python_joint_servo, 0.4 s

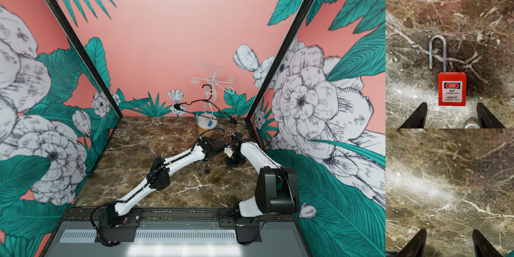R joints 0 89 58 -60 1 -20, 253 -306 71, -2 -1 -100, 34 -94 0, 55. L joints -60 155 150 -79 -20 -74, 320 -124 45, 34 9 -93, 27 -96 0, 62. Camera -52 -61 799, 64 -1 -77, 0 -100 1
right.servo_j([0.004, 1.553, 1.013, -1.046, 0.012, -0.347])
right.gripper.move(0.055)
left.servo_j([-1.040, 2.699, 2.613, -1.385, -0.352, -1.291])
left.gripper.move(0.062)

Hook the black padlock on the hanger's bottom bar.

right.servo_j([0.004, 1.552, 1.013, -1.046, 0.012, -0.347])
right.gripper.move(0.054)
left.servo_j([-1.040, 2.699, 2.608, -1.385, -0.352, -1.291])
